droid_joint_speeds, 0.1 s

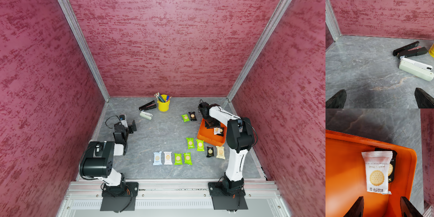R joints 12 117 87 -63 35 25, 381 -325 77, 7 -58 -81, -23 -80 55, 48. L joints 0 89 21 52 -2 -4, 397 315 115, 96 5 -28, 7 -100 5, 92. Camera -131 74 893, 64 -1 -77, -1 -100 1

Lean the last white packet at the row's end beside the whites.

[-0.05, 0.06, -0.11, 0.21, 0.00, -0.04, 0.48, 0.00, 0.00, 0.00, 0.00, 0.00, 0.00, 0.00]
